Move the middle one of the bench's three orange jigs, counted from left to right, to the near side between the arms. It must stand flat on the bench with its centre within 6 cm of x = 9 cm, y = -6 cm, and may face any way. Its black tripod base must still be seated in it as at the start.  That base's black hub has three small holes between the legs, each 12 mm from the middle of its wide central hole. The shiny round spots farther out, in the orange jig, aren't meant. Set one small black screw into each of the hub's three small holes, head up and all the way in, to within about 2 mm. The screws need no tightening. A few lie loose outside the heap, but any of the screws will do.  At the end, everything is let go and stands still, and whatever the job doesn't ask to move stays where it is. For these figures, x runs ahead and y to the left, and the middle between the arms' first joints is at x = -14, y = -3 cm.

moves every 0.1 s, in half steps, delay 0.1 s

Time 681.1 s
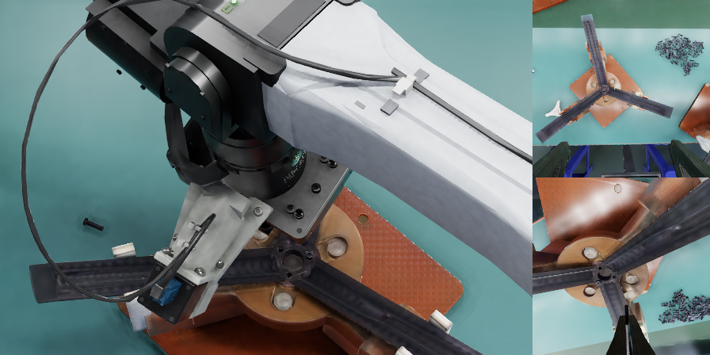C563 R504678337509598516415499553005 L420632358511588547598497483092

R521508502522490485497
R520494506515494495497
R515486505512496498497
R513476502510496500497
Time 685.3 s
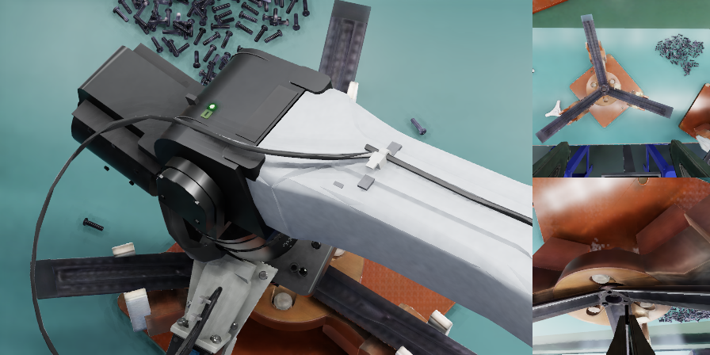C563 R506684335516595528412501547005 L420632358511588547598497483092

R500500498
R499500496
hold
R500502498
hold
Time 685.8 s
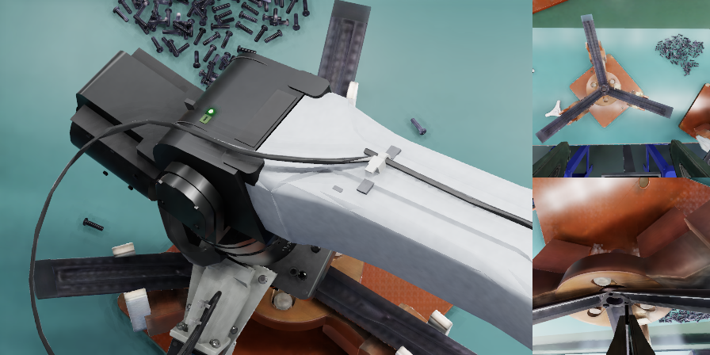C563 R506684334516595528412501547005 L420632358511588547598497483092

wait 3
R500502500
hold
R500502500
R500504500
hold
hold
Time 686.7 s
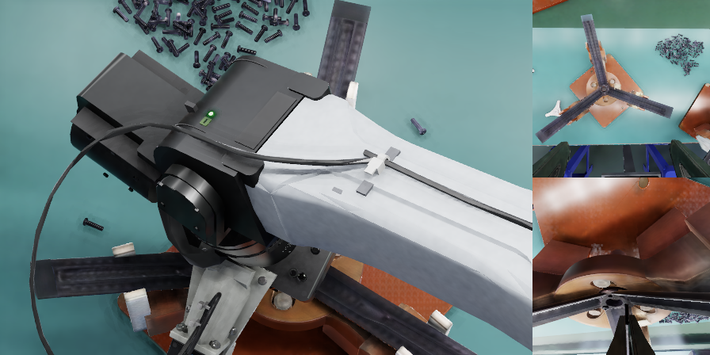C563 R506685334516595528412501547005 L420632358511588547598497483092

R500502500
R500504500
R500504500
R500504498
R500504498
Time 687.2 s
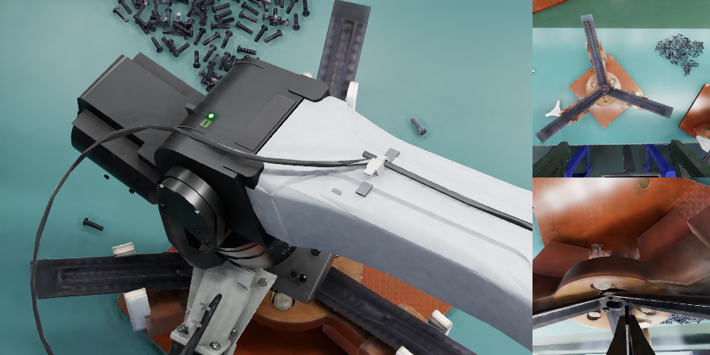C563 R506685334516595528412501547005 L420632358511588547598497483092

R500506500
hold
hold
hold
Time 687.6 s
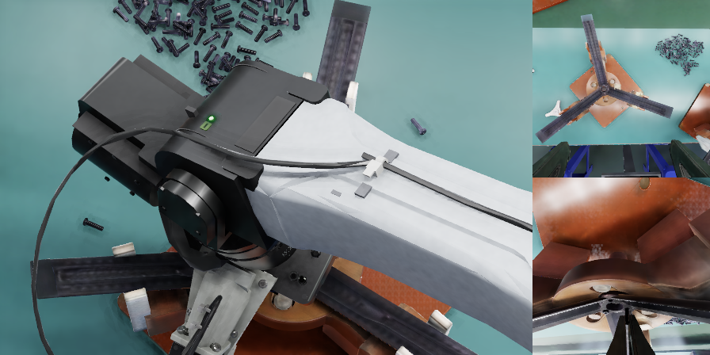C563 R506686334516595528412501547005 L420632358511588547598497483092

hold
R500502498504500497497
R500502498509500494497
R500502498513500493497
R500502500515500493497
R500500500511502494497
R502498500509502494497
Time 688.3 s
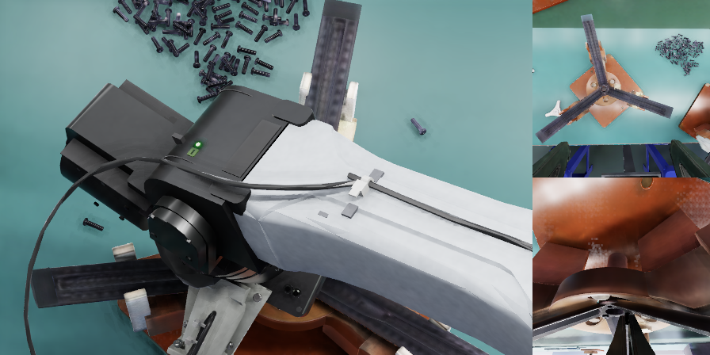C563 R505687334519593533411501546005 L420632358511588547598497483092

R502498502505502497514
R502500502504500497509
R502500502502500498505
hold
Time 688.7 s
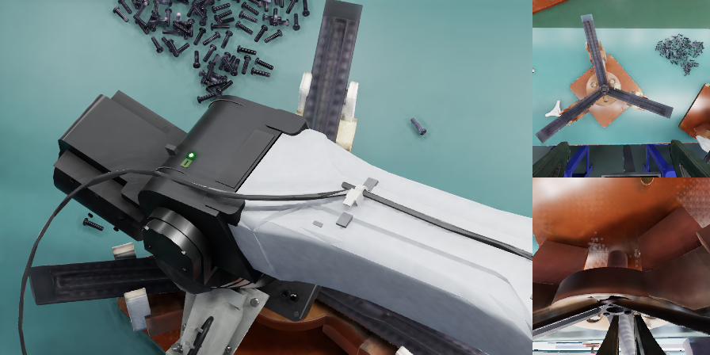C563 R505686333520591535412501547014 L420632358511588547598497483092

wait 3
R502484500
R500466500
R499450506
R495436517504502507500
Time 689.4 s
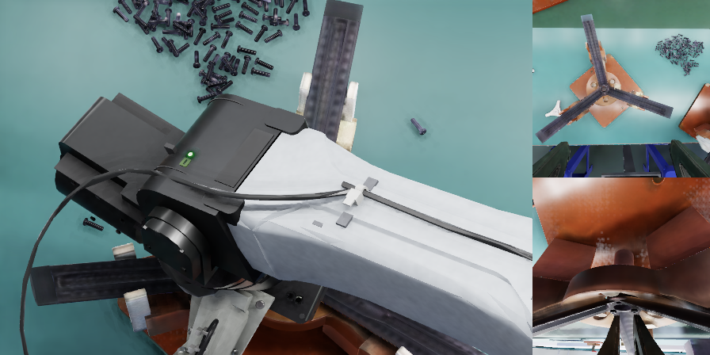C563 R507685333522591534412504547014 L420632358511588547598497483092

R513434536506514519513
R529432553508526529513
R549434572510550547506
R557440578510568561500
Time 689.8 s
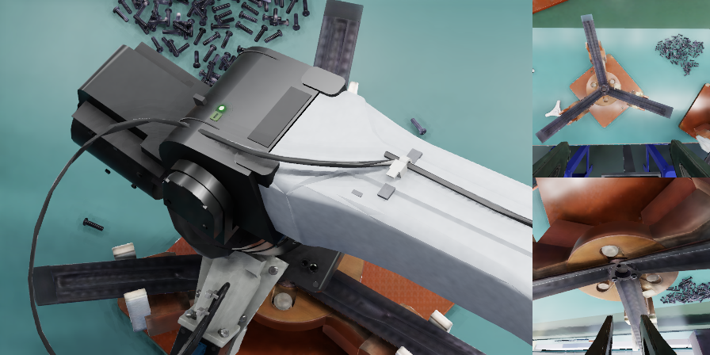C563 R510677337519592535416497554026 L420632358511588547598497483092

R554454573509582574500
R555472558504588579500
R546492548501592586500
R541502543498594590500
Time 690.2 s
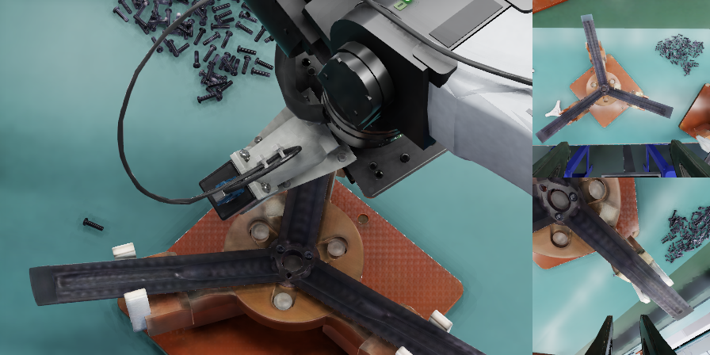C563 R521670351502591541452464580026 L420632358511588547598497483092

R539508539495594595500
R536512538496594599500
R533524534494592603500
R531532530493588606500
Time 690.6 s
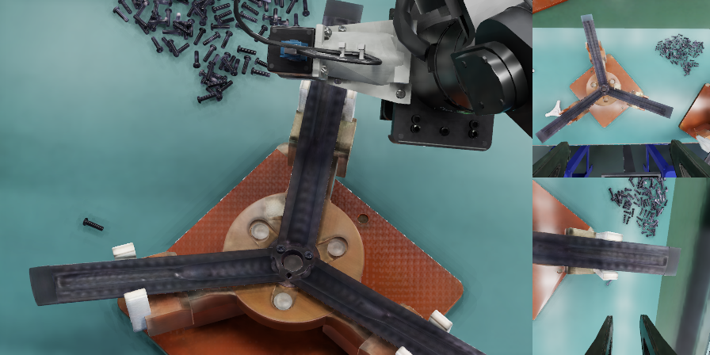C563 R529672359482583552516450585026 L420632358511588547598497483092

R528552525491580606500
R525566521489572604500
R520586510486556591500
R516600507485544578500
